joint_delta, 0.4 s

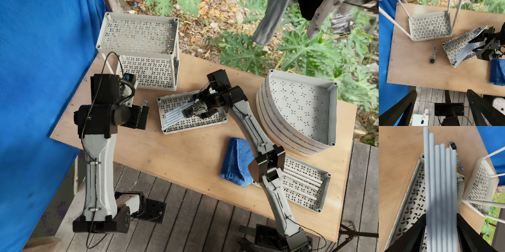R joints 37 155 153 -62 -32 -92, 424 156 86, -2 64 -76, 69 57 46, 54. L joints 13 78 98 -85 5 12, 273 327 298, 43 0 -90, -1 -100 -1, 92. Camera 20 89 1021, 32 7 -94, 21 -98 1

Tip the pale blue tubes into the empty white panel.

R501501500501496496493
